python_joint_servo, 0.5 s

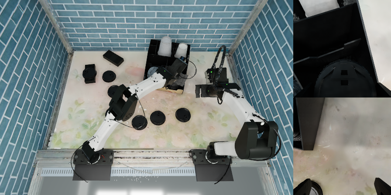R joints 2 78 54 -36 0 0, 334 -291 122, 48 2 -88, 4 -100 0, 94. L joints -48 140 124 -32 -13 -12, 451 -145 109, 59 -35 -72, -52 -86 -1, 89. Camera -139 46 936, 47 -1 -88, 0 -100 1
right.servo_j([0.035, 1.359, 0.940, -0.632, 0.002, 0.001])
right.gripper.move(0.094)
left.servo_j([-0.834, 2.443, 2.172, -0.558, -0.219, -0.207])
left.gripper.move(0.089)

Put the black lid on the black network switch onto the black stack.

left.servo_j([-0.823, 2.445, 2.167, -0.556, -0.200, -0.196])
left.gripper.move(0.094)
